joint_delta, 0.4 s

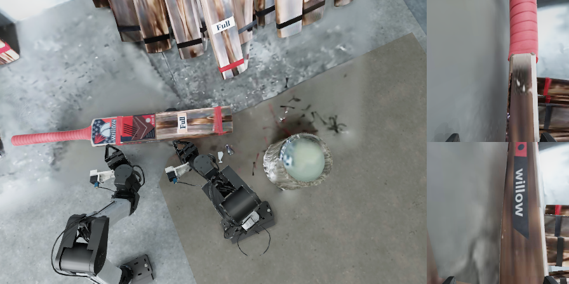R joints 17 110 18 72 -12 -78, 359 -106 41, 82 46 -34, 43 -9 90, 65. L joints -28 121 42 55 -40 -95, 448 134 40, 92 24 -30, 33 -11 94, 60. Camera 176 -181 947, 16 -7 -98, -39 -92 0

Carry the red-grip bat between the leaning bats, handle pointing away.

R479547545525481492501 L515546544546518513501
